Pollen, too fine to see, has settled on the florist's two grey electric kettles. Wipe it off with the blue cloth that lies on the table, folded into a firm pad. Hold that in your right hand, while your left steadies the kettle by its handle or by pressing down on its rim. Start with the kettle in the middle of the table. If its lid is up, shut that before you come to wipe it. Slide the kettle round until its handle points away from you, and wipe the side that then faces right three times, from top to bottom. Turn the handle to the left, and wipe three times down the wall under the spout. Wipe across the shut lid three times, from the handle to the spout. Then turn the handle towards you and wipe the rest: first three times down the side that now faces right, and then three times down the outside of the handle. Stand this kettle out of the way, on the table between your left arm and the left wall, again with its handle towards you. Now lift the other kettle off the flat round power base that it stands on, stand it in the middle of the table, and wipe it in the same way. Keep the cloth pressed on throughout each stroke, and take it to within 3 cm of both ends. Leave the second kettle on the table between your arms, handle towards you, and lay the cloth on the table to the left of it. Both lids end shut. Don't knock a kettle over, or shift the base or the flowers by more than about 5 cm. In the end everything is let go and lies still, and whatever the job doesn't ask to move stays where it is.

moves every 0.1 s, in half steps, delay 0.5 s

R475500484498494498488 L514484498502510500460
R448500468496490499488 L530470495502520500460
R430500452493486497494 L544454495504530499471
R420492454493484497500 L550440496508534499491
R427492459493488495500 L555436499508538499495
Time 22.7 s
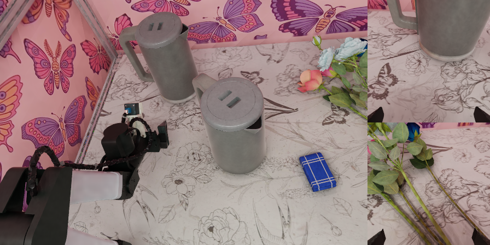C555 R596659335514546587598505482092 L437659359513543589599498487092

R429498459491490495500 L558440497506538499500
R430506456489492496500 L558440493504540499500
R434508454489494496500 L559440491504540499500
R436506453489496496500 L559440489504542499500
R440506453489496496500 L561440486506542499500
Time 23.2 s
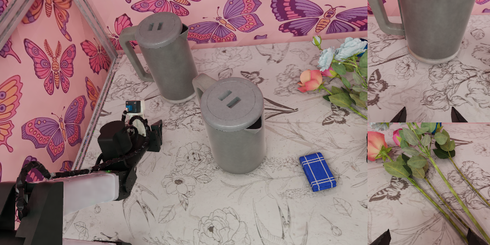C555 R583658328505549587600504493081 L442654357523542588597497476045

R442506451491496495500 L560440482506542499500
R444506450491496495500 L560438480506542499500
R445508448493494497500 L560434480508542501500
R453508449495496497500 L556436481508540499500
R465506455497498496500 L551444480506536499500
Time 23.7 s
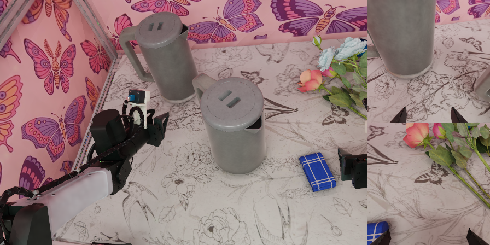C555 R565657321494552585600501507081 L450644357542540582590496456045

R474504464497502496500 L544450481506532499500
R493502479497506496500 L540452482506530499500
R507500491500510498500 L536452484508526499500
R514496502502510500500 L532454485508524499500
R511492504504510499500 L530458485508522499500
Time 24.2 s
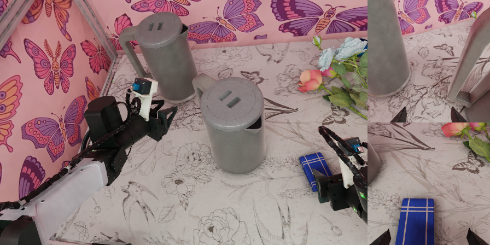C555 R549658311483556581598500520081 L460635355559538572578496438045

R509490503504508499500 L526460488508520499500
R509490503504508499500 L524460488508518499500
R509490503504506499500 L522460488508518499500
R507490503504506501500 L522462488508518499500
R507490503504506501500 L521464491508516499500
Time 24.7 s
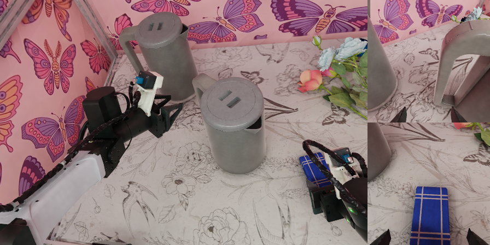C555 R546659307483558579598499521081 L465630354568537563569496428045

R507490503504506501500 L517470491506512499500
R507490503504506501500 L513474494506510499500
R507490503504506499500 L511478494506508499500
R507490503504506499500 L512478496506508499500
R505492503 L510476496506506499500
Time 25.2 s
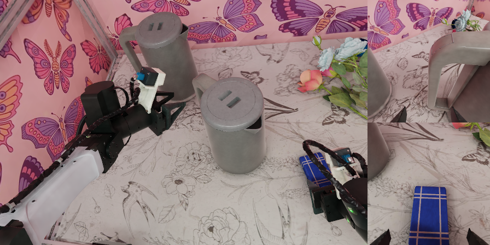C555 R546659307484559579598499520081 L468626353573537558564496423045

R505492503 L510476496506506499500
R503492504 L510476496508506499500
R503492504 L510474498508506499500
R503492504 L510474498508506499500
R503492504 L510474498508506499500
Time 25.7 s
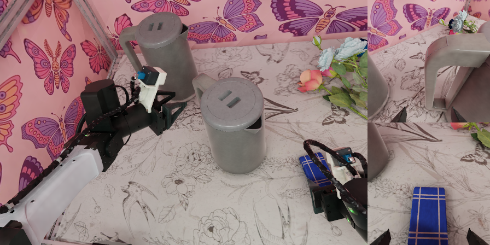C555 R547659307485558580598499519081 L469626352573537557563496422045

R503492504 L508476499508506499500
R502494502 L508476499508506499500
R500494502 L508478499506506499500
R500494502 L508480497506506499500
R500494502 L506480497506504499500
R498494502 L506484497506504499500
R498496502 L506484497506504499500
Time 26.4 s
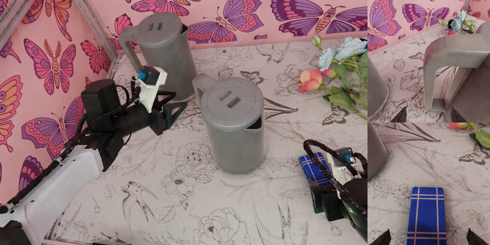C555 R547659307486558580598499518081 L469626352574537557562496422045

R498496502 L506484497506504499500
R498496502 L506484497506504499500
R498496502 L506484497506504499500
R498496502 L506484497504504499500
R498496502 L504486497
R498496502 L502488500
R498496502 L502494498
R498496502
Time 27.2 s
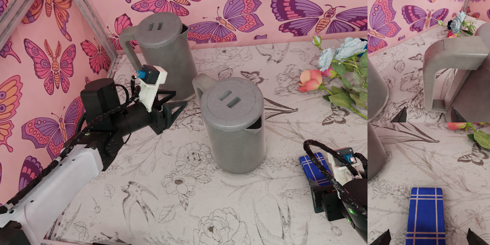C555 R547659307486558581598498518081 L469625352574536557562497421045

R498496502
R494508513 L509510507
R490522524502500502500 L517524516500502500500
R487534532 L526536526500504500500
R487536534505502505500 L530546536
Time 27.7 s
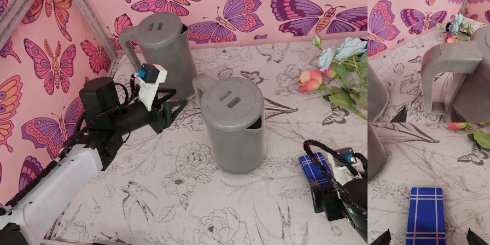C555 R547659307486558581598498518081 L470623352575535556561498421045

R487528534507500507500 L531540540
R489524530509498507500 L528524538
R492520524509498507500 L522512539506494497500
R491518518507496507500 L516504536506492497500
R494516511505496505500 L514504534504492497500
R497518507503496504500 L511506531502492500500
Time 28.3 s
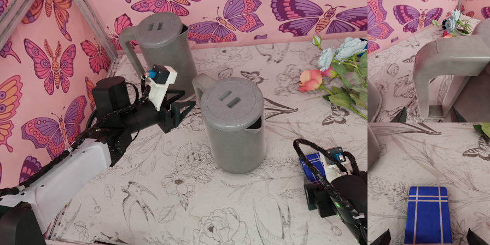C555 R546666311489560579599497516081 L475629354577536552557497418045

R499520504 L509508529502492500500
R500522502 L508510527500492500500
R500522502 L508512525500492500500
R500518498 L503510522500492500500
R501516496498494500500 L499510518500492500500
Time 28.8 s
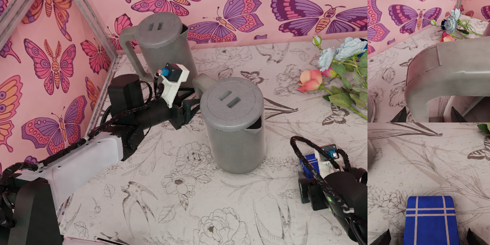C555 R544670316488556582599499515081 L481632358578535552556498417045

R503516491496494499500 L495510517498492500500
R505516491496494499500 L497510517498492500500
R504516489495494497500 L496510515498492500500
R504516489495496497500 L496510515498492500500
R502516489496496499500 L496510515498492498500
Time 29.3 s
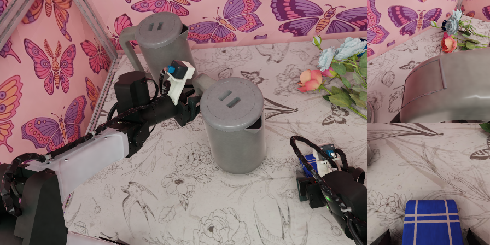C555 R544671317488555583599500515081 L483632360578535552556499417045

R504516489496496499500 L496508513498494498500
R504516489495496497500 L496510513498494500500
R504516489495496497500 L496510513498494500500
R504516489495496497500 L496510513498494500500
R507516491496496499500 L496510513498494500500
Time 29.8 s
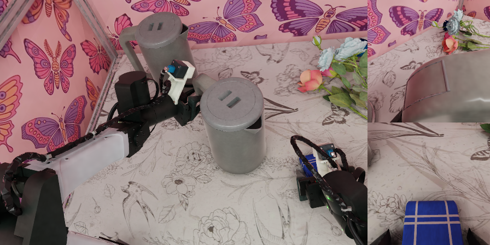C555 R544671317488555582599500515081 L483632360577535553557499418045

R507516491496496499500 L496510513498494500500
R504516489496496499500 L496510513498494500500
R504516489495496497500 L496510511498494500500
R504516489495496497500 L497504509
R504516489495496497500 L497500505
R504516489495496497500 L499498504
R504516489495496497500
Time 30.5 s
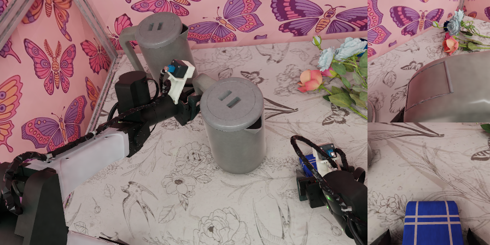C555 R544671317487555583599500515081 L483633361577535553557499418045

R504516489496496499500
R504516489494496499500
R504514489493498497500
R504514489493498497500
R504516489493498497500
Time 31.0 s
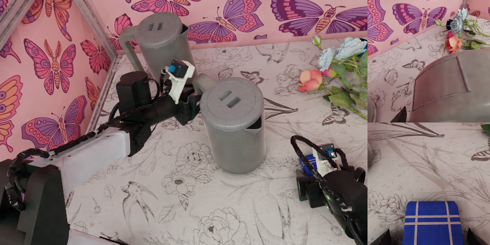C555 R544671317487555583599500515081 L482634361576535555559498419045

R504514489493498497500
R504514489493498497500
R504514489493498497500
R504514489493498497500
R504514489493498497500
R504514489493498497460 L500500500500500500460
R504514489493498497460 L500500500500500500460
R504514489493500497460 L500500500500500500478
R505514491493500497460 L500500498500500500483
R505514491493500497460 L500500498500500500483
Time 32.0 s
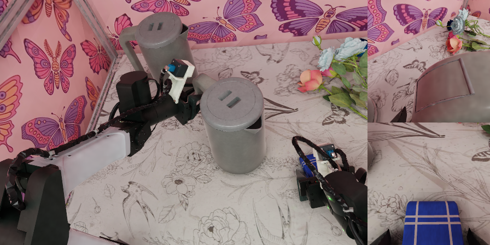C555 R544671317486554583599500516081 L482633362576535555559499419045

R505514491493500497460 L500500498500500500483
R505514491493500497490
R505514491493500497490
R505514491493500497490
R505514491493500497490
